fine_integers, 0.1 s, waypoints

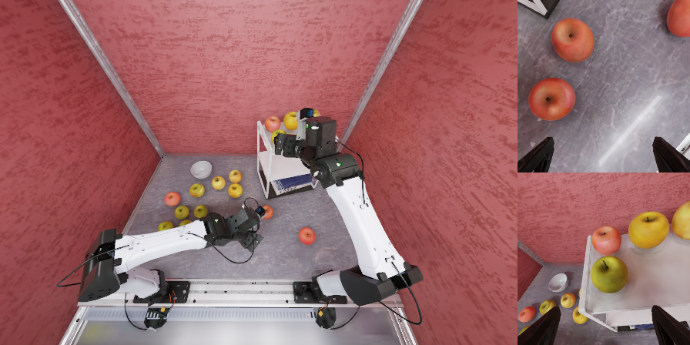R 406 -168 426, 88 28 -39, 21 -95 -23, 90. L 195 -38 124, 33 -37 -87, -73 -68 1, 90. Camera -52 -62 799, 64 -1 -77, 0 -100 1
40595,-16767,42619,-23877,-772,-15221,9035,19459,-3773,12437,26093,-11249,6895,9036

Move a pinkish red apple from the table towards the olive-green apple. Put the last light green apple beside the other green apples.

41595,-16764,41619,-24102,-723,-14691,9060,19476,-9773,12437,25395,-12174,7179,9096
